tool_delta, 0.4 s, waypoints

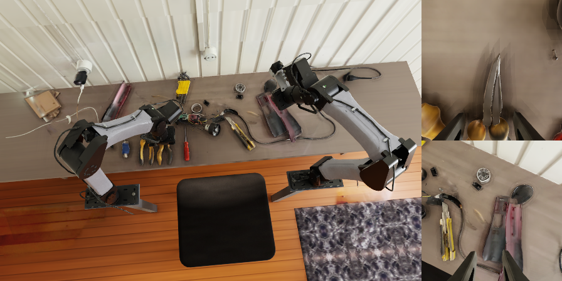R 228 814 442, -24 87 42, 87 0 50, 31. L -203 996 333, -2 100 -1, 100 2 8, 56. Camera 1011, -1 95 32, 100 1 0

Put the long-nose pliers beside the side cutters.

R500500500500500500499 L504472388493507486501
